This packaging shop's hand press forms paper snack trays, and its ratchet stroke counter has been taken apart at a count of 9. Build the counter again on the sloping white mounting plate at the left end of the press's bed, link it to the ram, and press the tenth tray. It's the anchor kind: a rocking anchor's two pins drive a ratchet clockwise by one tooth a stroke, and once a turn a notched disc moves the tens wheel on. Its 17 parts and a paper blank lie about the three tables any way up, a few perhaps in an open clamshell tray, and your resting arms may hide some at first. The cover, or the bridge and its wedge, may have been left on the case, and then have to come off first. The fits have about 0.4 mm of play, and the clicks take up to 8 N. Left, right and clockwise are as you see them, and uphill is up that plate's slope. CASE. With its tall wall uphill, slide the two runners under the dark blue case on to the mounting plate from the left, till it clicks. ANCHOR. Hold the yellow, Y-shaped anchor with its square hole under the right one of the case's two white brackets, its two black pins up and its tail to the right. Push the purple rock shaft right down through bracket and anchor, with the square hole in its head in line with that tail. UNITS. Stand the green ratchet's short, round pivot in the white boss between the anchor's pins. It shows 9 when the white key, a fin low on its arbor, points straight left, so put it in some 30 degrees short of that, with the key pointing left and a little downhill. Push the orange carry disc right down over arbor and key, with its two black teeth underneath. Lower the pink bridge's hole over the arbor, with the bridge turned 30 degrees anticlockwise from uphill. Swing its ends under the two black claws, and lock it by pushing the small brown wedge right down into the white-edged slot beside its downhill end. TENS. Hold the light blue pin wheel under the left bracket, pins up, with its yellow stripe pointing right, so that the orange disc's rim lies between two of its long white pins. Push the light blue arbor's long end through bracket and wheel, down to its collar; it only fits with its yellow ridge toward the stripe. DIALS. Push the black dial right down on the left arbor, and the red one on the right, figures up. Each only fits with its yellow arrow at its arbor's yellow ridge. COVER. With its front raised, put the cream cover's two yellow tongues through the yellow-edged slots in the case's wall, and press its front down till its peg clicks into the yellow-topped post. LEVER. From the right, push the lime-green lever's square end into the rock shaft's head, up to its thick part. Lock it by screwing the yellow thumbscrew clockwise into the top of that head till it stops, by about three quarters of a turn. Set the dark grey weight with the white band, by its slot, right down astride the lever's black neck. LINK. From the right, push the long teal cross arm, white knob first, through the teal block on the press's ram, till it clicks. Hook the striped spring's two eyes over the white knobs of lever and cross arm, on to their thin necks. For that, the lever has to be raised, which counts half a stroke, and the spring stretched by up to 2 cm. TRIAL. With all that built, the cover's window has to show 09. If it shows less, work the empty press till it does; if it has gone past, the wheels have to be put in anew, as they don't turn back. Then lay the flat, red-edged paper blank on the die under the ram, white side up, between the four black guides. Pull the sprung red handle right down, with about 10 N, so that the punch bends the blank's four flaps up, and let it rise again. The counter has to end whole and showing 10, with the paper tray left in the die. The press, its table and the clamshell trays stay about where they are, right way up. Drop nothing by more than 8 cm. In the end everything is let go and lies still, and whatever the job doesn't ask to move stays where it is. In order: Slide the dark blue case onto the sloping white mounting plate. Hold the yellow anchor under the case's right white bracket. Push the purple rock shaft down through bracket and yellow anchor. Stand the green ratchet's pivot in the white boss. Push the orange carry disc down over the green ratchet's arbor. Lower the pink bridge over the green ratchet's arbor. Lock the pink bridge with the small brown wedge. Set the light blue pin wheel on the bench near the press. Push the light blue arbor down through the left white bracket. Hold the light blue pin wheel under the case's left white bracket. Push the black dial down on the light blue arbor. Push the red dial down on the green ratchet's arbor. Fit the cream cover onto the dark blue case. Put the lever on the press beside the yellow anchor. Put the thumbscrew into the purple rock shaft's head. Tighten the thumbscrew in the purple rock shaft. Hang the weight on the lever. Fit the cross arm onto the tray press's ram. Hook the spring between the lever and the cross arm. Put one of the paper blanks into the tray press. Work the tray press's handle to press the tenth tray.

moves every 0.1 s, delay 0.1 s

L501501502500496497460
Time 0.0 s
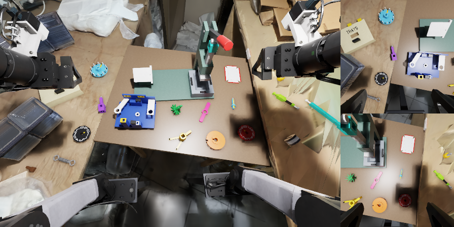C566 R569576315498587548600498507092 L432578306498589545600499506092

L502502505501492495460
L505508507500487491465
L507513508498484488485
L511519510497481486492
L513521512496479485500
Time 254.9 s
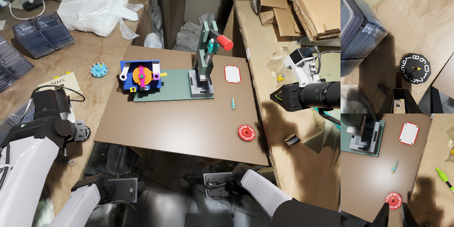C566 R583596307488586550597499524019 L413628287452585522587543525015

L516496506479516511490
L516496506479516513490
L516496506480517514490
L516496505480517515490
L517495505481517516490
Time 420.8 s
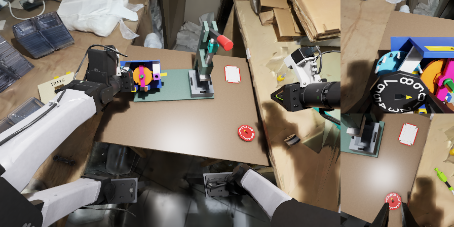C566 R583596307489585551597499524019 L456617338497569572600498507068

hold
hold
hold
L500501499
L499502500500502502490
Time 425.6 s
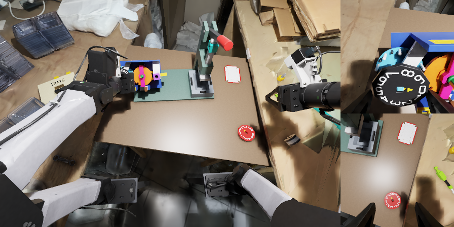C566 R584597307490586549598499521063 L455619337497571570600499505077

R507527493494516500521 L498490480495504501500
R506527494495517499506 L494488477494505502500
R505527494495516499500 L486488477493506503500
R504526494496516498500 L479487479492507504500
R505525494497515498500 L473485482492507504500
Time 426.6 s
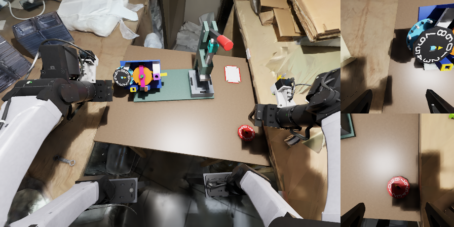C566 R583619296500595532599504489088 L439612321497581558600504499077

R504516496499511496500 L483484479496507499500
R504516496499510496500 L484484480496507499500
R504514497499509496500 L487483480497507498500
R504514497499508496500 L490483481497507498500
R504512498500507496500 L492484481498506498500
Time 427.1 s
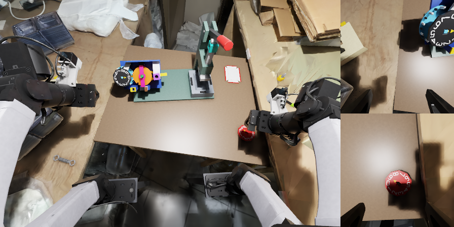C566 R583626292503596527598503479088 L430607313499585553600504496077

R504511498500507496500 L493484481498506498500
R504510499501506496500 L494485482499505497500
R503509499501505497500 L495484483499505497500
R503507500501504497500 L497485484500505497500
R503506501501504497500 L499485485500505497500
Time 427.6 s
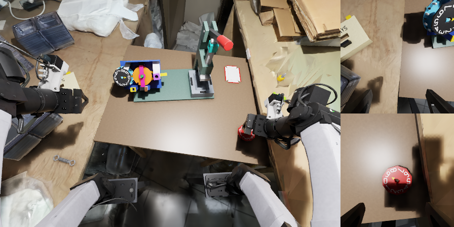C566 R582630289505597524596501474088 L425603306502586551600502493077

R502505501501503497500 L499486486501504497500
R500504500500501498500 L500486487501504497500
R500503501 L500486489501503498500
R501502502 L501487491501503498500
R501502502 L502489494501503498500
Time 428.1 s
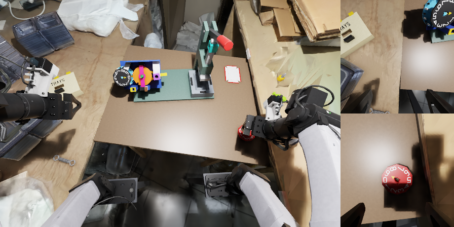C566 R582631289505597523596501472088 L423600300504586551600500492077

R502502502 L502490494501503498500
R502502502 L501489495502502498500
R502502502 L501489496502502498500
R502502502 L501488497502501498500
R502501502 L500489499502501499500
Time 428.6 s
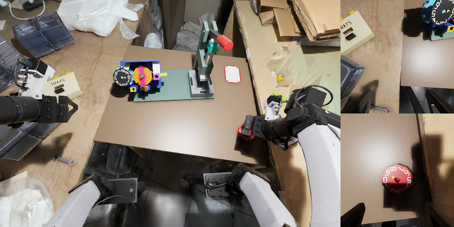C566 R582631289506597523596501473088 L422598298504586551600500492077

R502500502 L498490501503500499500
L499491501
L500492502
L501492502
L502492502
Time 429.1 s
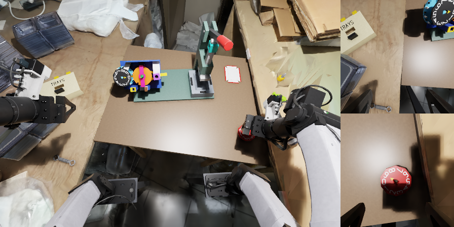C566 R583631289507597523596500472088 L422598297504586551600500493077

L502492502
L502492502
L501494502
L501496501
hold
hold
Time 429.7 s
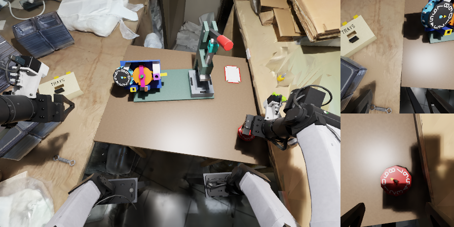C566 R583631289507597523596500472088 L422596298505584554600500492077

hold
hold
hold
R501502504502500500500
R503503509504499499500
R504509511505499499500
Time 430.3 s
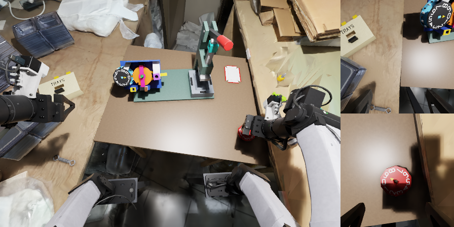C566 R583632289508597524596499472088 L422595297505584553600499492077

R505513512505499499500
R505517510504499499500
R505519510503499499500
R505519509
R505519508501500500500
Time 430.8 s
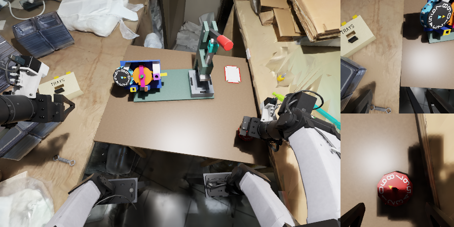C566 R583638291509596527596499472088 L422595297505584553600499492077

R505516507
R505515507
R505510506500500500500
R504509505
R503509505
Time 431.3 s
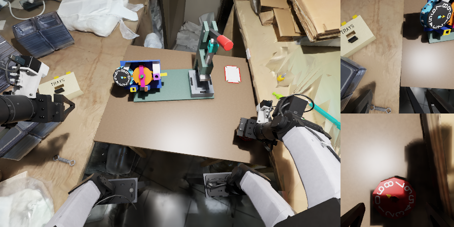C566 R584644292509596526596499471088 L422595297505584553600499492077

R502508503
R501509502
R500508502499500501500
R499509500498499502500
R498508497497499503500
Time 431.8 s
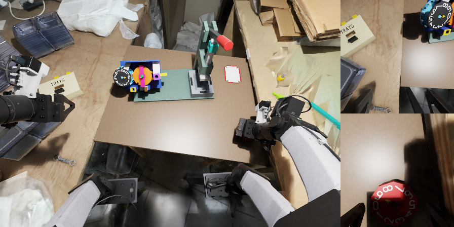C566 R584646293509596527596499471088 L422596298505584553600499492077

R498506498497499502500
R498505498
R499504499
R498504499
R498504499
R499504499
